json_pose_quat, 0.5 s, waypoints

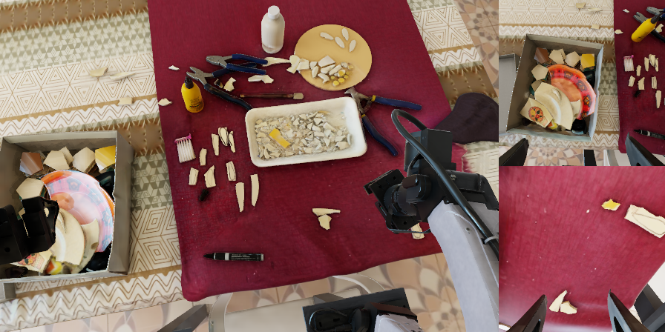R 231 -308 83, 12 -5 -99, -93 -36 -9, 59. L 273 281 315, 50 3 -87, 2 -100 -2, 92. Camera 153 -22 743, 30 -4 -95, -17 -98 -1
{"right": {"position": [0.231, -0.308, 0.083], "rotation": [0.015, -0.822, 0.565, -0.062], "gripper": 0.059}, "left": {"position": [0.273, 0.281, 0.315], "rotation": [0.013, -0.966, -0.005, -0.257], "gripper": 0.092}}

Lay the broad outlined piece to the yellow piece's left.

{"right": {"position": [0.285, -0.161, 0.078], "rotation": [0.015, -0.928, 0.369, -0.040], "gripper": 0.051}}
